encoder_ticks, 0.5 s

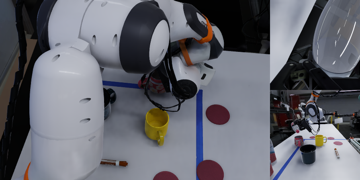R joints -3 29 -20 -119 150 143 -92, 667 -250 166, 90 -10 -43, 43 44 79, 67. Camera -124 -132 938, 60 6 -80, 10 -99 0
2009,2377,1817,691,3755,3670,998,67

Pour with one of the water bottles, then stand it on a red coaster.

2013,2359,1814,668,3749,3661,991,27
